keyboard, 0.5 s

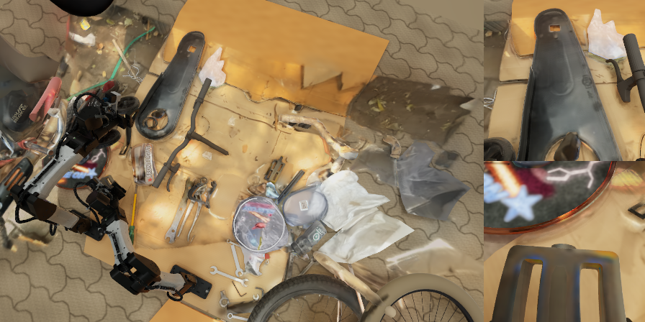R -596 1136 115, -48 66 59, 78 1 63, 69. L -469 977 437, 43 45 78, 88 0 -48, 81. Camera 1244, 0 98 21, 100 0 0

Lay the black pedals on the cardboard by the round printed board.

R> a16 f54 w19 x41
